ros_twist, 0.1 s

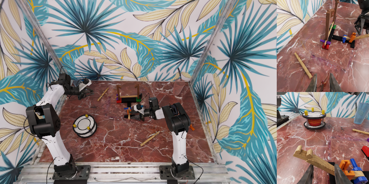R 350 -28 73, -6 98 -20, 100 7 6, 39. L 461 250 191, 34 -76 -55, -92 -40 -2, 21. Camera -110 -60 911, 63 -2 -78, 0 -100 2

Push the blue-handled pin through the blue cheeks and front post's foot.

right_twist: {linear: {x: -0.010, y: 0.000, z: -0.006}, angular: {x: 0.02, y: -0.11, z: -0.01}}
right_gripper: {position: 0.040}
left_twist: {linear: {x: 0.000, y: -0.011, z: 0.002}, angular: {x: 0.00, y: 0.00, z: 0.00}}
left_gripper: {position: 0.022}
